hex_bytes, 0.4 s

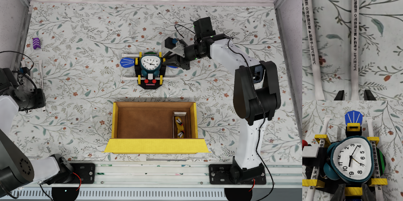R 64 802 430, -83 56 1, 2 0 100, 24. L -421 827 276, -7 94 34, 98 0 20, 23. Camera 867, 1 95 31, 100 -1 0

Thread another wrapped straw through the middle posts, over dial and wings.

800800800800800800D637FB7FD82B800800800C17
